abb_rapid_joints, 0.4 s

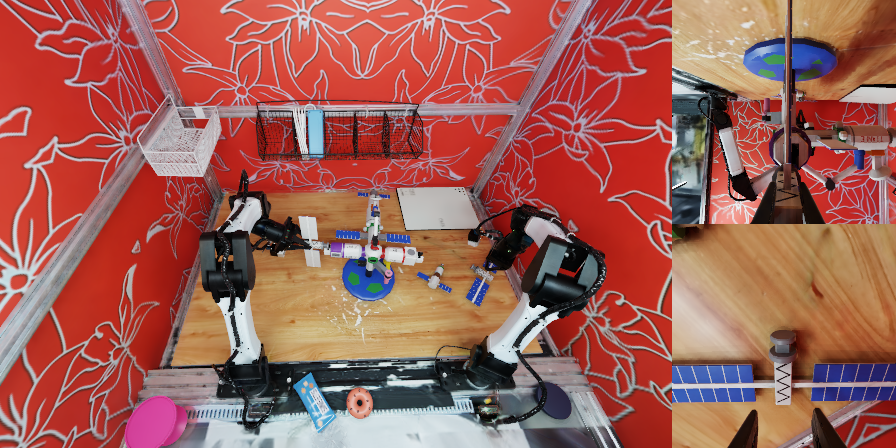R joints -26 107 81 -62 -5 -77, 319 -447 73, 7 7 -100, 76 -65 1, 37. L joints 2 117 95 -86 60 -72, 345 165 173, -12 -87 -48, 99 -14 -1, 16. Camera -148 96 863, 64 -2 -77, -3 -100 1
T_ROB_R: MoveAbsJ [-26.2,107.4,80.6,-61.6,-4.7,-76.8], vmax, fine, tool0;
T_ROB_R: g_MoveTo 37.5;
T_ROB_L: MoveAbsJ [1.6,116.9,95.4,-85.7,59.9,-71.6], vmax, fine, tool0;
T_ROB_L: g_MoveTo 15.7;

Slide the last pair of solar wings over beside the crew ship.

T_ROB_R: g_MoveTo 37.6;
T_ROB_L: MoveAbsJ [1.2,117.1,93.4,-82.5,59.4,-72.7], vmax, fine, tool0;
T_ROB_L: g_MoveTo 0.0;
